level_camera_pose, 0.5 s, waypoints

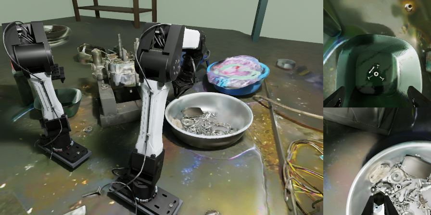R 68 384 744, -23 93 28, 80 2 59, 16. L -512 390 873, -20 83 52, 93 -1 37, 88. Camera 565, 0 52 86, 100 0 0
R517596436477593528580502559016 L372597468480583552593499537088

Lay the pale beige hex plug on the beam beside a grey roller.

R470585430481593531587501550011 L372597468480583552593499537087
